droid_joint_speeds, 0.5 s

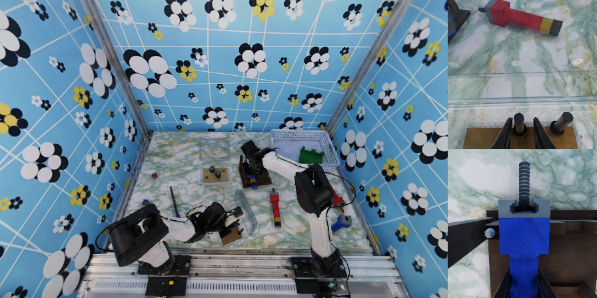R joints 32 124 95 -45 6 21, 419 -66 48, 31 5 -95, 17 -99 0, 26. L joints -55 83 17 28 12 10, 165 16 35, 28 -74 -61, -94 -35 -1, 20. Camera -124 65 896, 64 1 -77, 1 -100 0

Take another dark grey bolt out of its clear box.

[0.00, 0.01, -0.02, 0.04, 0.00, 0.00, 1.00, 0.00, 0.01, 0.00, 0.01, 0.00, 0.00, 0.82]
